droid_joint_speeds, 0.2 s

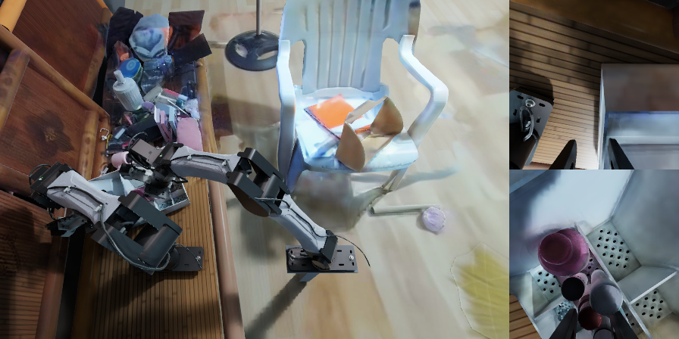R joints 66 132 112 -43 -7 -15, 206 289 75, 7 46 -89, 99 -14 0, 31. L joints 61 66 53 -75 2 -55, 84 376 126, 3 0 -100, 90 44 2, 30. Camera -170 -28 856, 50 0 -87, 0 -100 0

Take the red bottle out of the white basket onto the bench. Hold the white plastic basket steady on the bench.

[0.00, 0.00, 0.00, 0.00, 0.00, -0.01, 0.67, 0.01, 0.01, 0.00, -0.01, 0.02, 0.02, 0.67]
